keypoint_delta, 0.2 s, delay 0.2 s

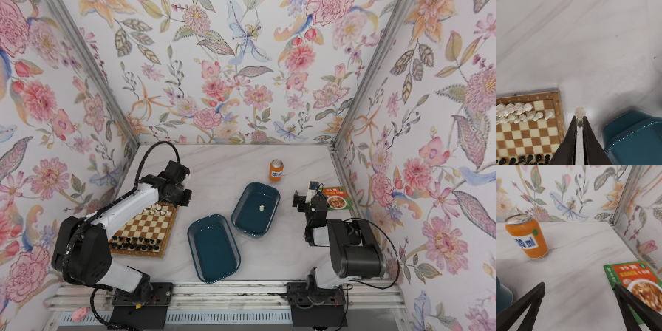R 267 793 490, 10 34 94, 100 -4 -9, 95. L -261 771 445, 5 94 35, 98 2 -19, 10. Camera 882, 1 77 63, 100 -1 0

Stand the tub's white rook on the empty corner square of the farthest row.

R500500500500499500500500500 L448506503498495515507496511
